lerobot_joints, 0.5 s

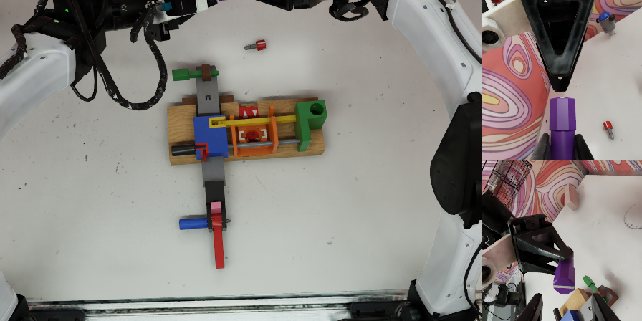R joints 12 119 102 -32 -62 5, 458 -55 228, 12 93 -35, 61 -35 -71, 44. L joints -19 114 78 14 50 56, 460 11 206, 32 -92 -23, -78 -12 -61, 20. Camera 0 0 854, 31 -5 -95, -3 -100 4
{"right_j1.pos": 12.4, "right_j2.pos": 118.9, "right_j3.pos": 102.2, "right_j4.pos": -32.2, "right_j5.pos": -62.3, "right_j6.pos": 4.9, "right_grip.pos": 48, "left_j1.pos": -19.1, "left_j2.pos": 113.6, "left_j3.pos": 78.3, "left_j4.pos": 14.0, "left_j5.pos": 50.1, "left_j6.pos": 56.2, "left_grip.pos": 21}

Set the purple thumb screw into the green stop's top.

{"right_j1.pos": 12.4, "right_j2.pos": 119.1, "right_j3.pos": 101.9, "right_j4.pos": -32.8, "right_j5.pos": -61.9, "right_j6.pos": 4.8, "right_grip.pos": 47, "left_j1.pos": -19.1, "left_j2.pos": 113.9, "left_j3.pos": 78.5, "left_j4.pos": 13.2, "left_j5.pos": 49.7, "left_j6.pos": 55.9, "left_grip.pos": 0}
